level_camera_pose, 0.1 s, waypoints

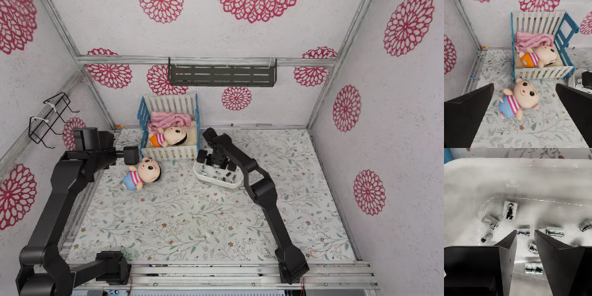R -33 855 582, -11 97 21, 97 16 -20, 24. L -372 594 471, 1 63 77, 100 -1 0, 86. Camera 881, 0 77 63, 100 0 0
R492714396489597521597516480024 L407648368501563577600499500086

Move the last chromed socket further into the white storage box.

R500704397488597521597516480026
